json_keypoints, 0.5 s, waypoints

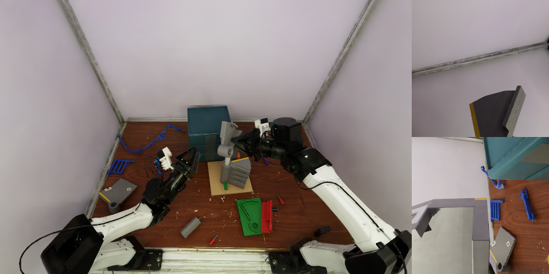R 322 -62 338, 51 76 -40, -9 -41 -91, 6. L 295 81 300, 79 -53 31, -31 9 95, 63. Camera -110 35 874, 64 1 -77, 2 -100 0
{"right": {"points": [260.7, -153.7, 385.4, 323.6, -57.1, 349.5, 321.2, -67.7, 326.0]}, "left": {"points": [200.6, 144.6, 263.7, 282.7, 84.6, 339.9, 308.3, 77.2, 260.8]}}

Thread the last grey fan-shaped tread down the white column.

{"right": {"points": [309.8, -123.9, 389.7, 372.4, -21.1, 388.9, 375.0, -24.8, 369.4]}, "left": {"points": [194.1, 142.4, 287.0, 282.8, 93.2, 363.7, 302.8, 76.4, 283.7]}}
